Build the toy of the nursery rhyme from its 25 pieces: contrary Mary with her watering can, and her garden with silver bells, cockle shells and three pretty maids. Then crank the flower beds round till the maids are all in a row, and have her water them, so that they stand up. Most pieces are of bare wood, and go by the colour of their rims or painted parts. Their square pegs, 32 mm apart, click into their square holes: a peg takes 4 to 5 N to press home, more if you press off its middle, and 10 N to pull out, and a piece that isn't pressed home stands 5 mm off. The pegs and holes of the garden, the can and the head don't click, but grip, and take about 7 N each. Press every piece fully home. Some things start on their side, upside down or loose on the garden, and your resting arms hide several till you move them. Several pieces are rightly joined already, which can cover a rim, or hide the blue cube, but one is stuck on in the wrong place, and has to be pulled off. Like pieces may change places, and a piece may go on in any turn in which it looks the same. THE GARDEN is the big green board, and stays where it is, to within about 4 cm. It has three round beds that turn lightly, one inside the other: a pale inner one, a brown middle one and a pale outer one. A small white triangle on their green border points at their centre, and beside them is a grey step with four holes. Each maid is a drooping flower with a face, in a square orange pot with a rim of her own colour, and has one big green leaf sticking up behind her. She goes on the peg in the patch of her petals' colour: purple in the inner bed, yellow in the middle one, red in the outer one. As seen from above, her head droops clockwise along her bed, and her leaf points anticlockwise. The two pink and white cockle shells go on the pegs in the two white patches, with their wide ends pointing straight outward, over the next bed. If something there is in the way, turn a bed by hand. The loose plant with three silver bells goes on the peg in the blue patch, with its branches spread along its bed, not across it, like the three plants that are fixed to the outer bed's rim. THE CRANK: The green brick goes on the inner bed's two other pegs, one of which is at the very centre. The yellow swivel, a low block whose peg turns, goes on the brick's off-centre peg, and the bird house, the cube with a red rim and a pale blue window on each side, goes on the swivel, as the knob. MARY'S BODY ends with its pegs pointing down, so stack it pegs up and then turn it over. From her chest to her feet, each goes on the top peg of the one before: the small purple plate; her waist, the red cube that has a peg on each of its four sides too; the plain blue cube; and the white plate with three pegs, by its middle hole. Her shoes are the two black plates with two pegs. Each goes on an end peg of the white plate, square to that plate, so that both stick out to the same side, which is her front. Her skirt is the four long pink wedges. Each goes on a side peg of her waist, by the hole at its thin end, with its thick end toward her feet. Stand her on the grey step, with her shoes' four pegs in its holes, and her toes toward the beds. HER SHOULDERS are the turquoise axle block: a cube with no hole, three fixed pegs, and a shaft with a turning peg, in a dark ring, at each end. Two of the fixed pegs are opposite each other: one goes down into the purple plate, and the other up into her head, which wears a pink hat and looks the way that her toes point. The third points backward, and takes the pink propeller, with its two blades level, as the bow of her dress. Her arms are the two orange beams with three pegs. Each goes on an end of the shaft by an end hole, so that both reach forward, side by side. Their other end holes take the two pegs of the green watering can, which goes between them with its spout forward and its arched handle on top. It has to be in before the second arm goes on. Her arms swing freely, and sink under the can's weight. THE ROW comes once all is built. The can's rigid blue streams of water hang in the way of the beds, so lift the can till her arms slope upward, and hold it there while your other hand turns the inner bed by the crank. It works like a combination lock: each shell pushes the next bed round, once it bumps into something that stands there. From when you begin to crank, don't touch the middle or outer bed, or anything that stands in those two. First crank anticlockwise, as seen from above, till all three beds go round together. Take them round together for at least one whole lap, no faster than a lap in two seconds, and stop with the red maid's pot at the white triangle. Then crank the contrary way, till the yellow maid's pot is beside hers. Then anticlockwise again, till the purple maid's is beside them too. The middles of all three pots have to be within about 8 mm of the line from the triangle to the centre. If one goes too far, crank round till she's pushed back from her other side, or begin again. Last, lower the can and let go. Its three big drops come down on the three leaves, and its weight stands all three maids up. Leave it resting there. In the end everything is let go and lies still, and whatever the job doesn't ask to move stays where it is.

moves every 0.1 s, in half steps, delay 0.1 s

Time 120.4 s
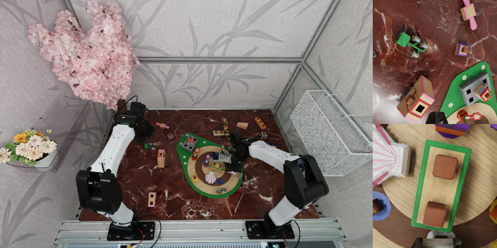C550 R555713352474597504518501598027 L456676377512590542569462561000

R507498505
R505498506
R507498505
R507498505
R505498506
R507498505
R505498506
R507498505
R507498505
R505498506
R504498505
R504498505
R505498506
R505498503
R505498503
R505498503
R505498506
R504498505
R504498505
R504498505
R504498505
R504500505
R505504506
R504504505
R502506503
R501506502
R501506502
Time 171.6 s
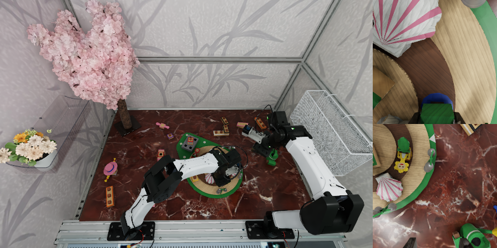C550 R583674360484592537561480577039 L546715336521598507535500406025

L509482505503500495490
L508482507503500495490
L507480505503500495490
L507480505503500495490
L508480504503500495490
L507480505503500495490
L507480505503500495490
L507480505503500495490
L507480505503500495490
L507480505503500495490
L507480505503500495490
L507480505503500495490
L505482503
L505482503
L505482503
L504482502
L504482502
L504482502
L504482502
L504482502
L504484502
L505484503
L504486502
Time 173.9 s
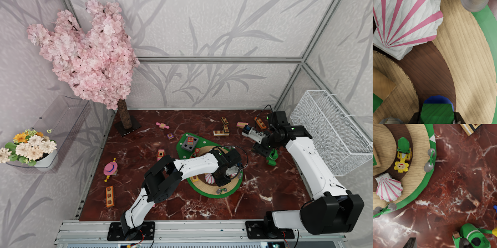C550 R583674360484592537561480577039 L546714337522597508535500406025

L502490503
L501490502
L503490500
L501492502500504497490
L498496501500506497490
L498496501500508497490
L496498498500510497490
L494500499499508498490
L494500499499506498490
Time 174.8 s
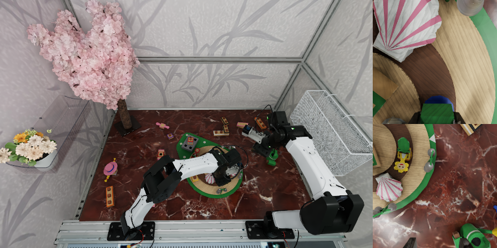C550 R583674360484592537561480577039 L546714337523597509532501405025

hold
hold
L496498498
L496498498
hold
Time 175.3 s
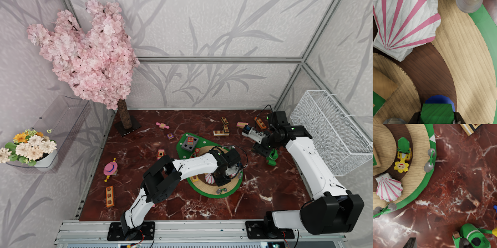C550 R583674360484592537561480577039 L546714337523597509531501405025

hold
hold
hold
hold
hold
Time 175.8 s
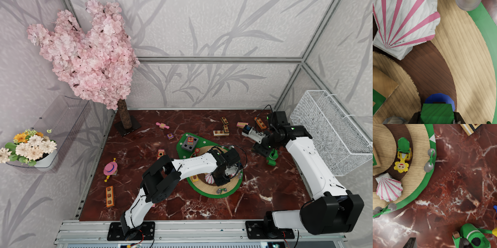C550 R583674360484592537561480577039 L546714337523597508531500405025

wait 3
L502500499
L500500497
L502500496
L501500494
L502500496
L502500496
L502498496
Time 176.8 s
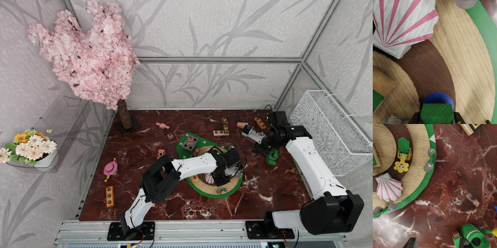C550 R583674360484592537561480577039 L545714336523597507531500405025

L503498495
L502500496
L502500496
L502500496
L505500496
L505500496
L503498498
hold
hold
hold
hold
hold
L503500500
hold
L504500499
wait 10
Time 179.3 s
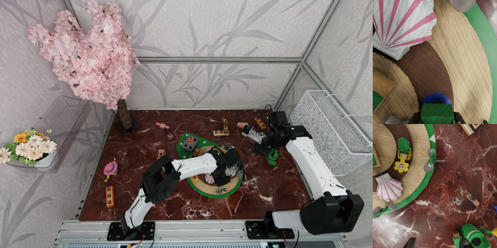C550 R583674360484592537561480577039 L546713336524597508531500405025

L498504501
L498504501
L497504502
L497504502
L498504504
L497504505
L497506505
L495508504
L495508504
L495508504
L495508504
L495508504
L495508504
L495508504
L496506501
L497506500
L497506500
L497506500
L497506500
L497506500
L497506500
L497506500
L497506500
L497506500
L497506500
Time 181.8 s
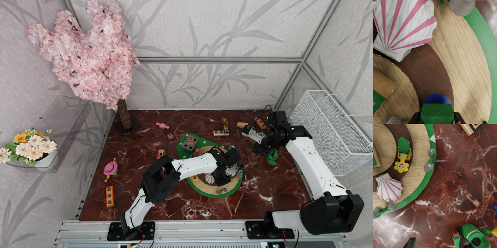C550 R583674360484592537561480577039 L546713336524597508531500405025

L497504500
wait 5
L497502500
L496502501
L496502501
L497502500
hold
hold
hold
L497502500
hold
L497502500
L497502500
hold
hold
hold
L497504500
L496506498
L497508500
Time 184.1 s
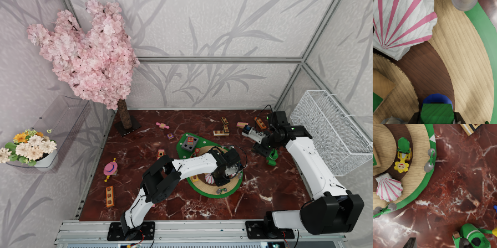C550 R583674360484592537561480577039 L545715336523597507531500405026

L501506502
L505502503
L504504502
L504506502
L504506502
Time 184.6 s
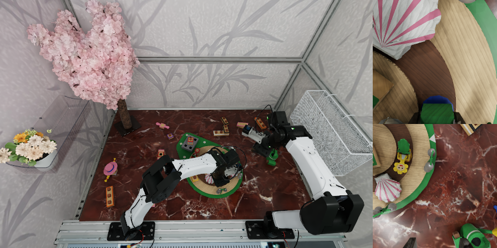C550 R583674360484592537561480577039 L545715336523597507531500405026

L501506502
L501504502
L501504502
hold
hold
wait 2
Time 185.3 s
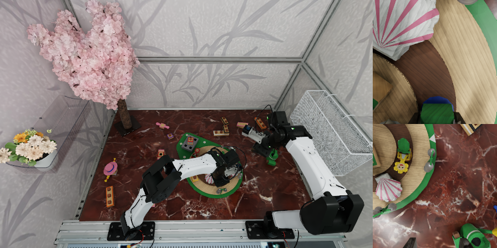C550 R583674360484592537561480577039 L546716336524597508531500405026

hold
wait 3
L499504498
L499506498
L485522494495502507490
L473538488493500513490
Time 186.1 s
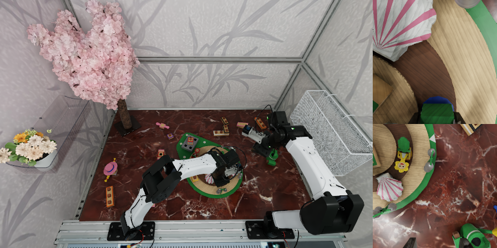C550 R583674360484592537561480577039 L546716336525597507530500405026

L458556479489500521490
L445570472485500530490
L434578468483500536490
L421592461481500543490
L421592461481500543490
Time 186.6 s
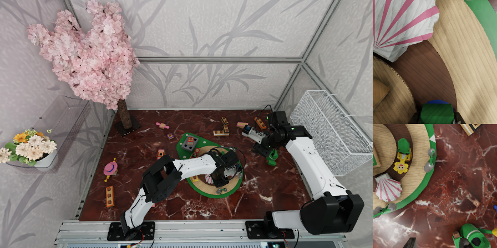C550 R583674360484592537561480577039 L545717336524597507530499405026

L422590462481500543490
L443566473486500531490
L466542483490500520490
L481524489494500512490
L496504498498500504490
L496504498
L496504498
L495504497
L495504497
L495506497
L495504497
L495504497
L495504497
L496504498
L496504498
L496504498
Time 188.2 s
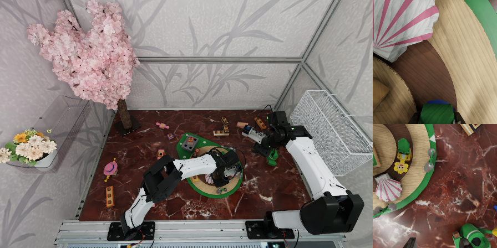C550 R583674360484592537561480577039 L545717336524597507530499404026

L496504498
L498504497
L498504497
L496504498
L496504498
L496504498
L496504498
L496504498
L498504497
L498504497
L498504497
L496504498
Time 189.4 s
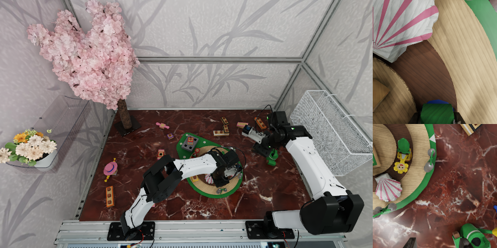C550 R583674360484592537561480577039 L545717336523597506530499404026

L496504498
L496504498
L496504498
L496504498
L497502500500500500525
L498500501500500500525
L493478501500500500522
L486454511506498501500
L479424512508498501500
L477394513510498497500
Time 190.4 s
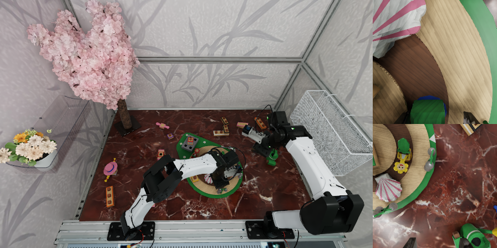C550 R583674360484592537561480577039 L543717334520598501529495404048

L475344520514496489500
L479300524517494476500
L475268533521492468500
L466262537521490466500
R481500502496492498500 L450276540521486468500
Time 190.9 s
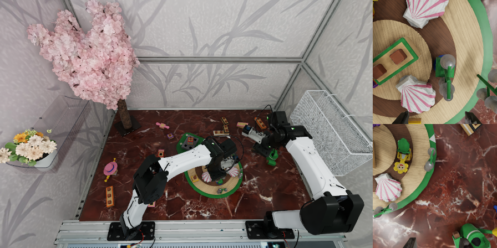C550 R582674360484592537561480577039 L536686340525596510536500407049

R461500505493484498500 L438290541521482471500
R428502508488470494511 L422302541521480471500
R406500510487462490511 L415306541524476469500
R393504503487458487513 L398312542527472469500
R392506496485458484508 L391316542528468468500
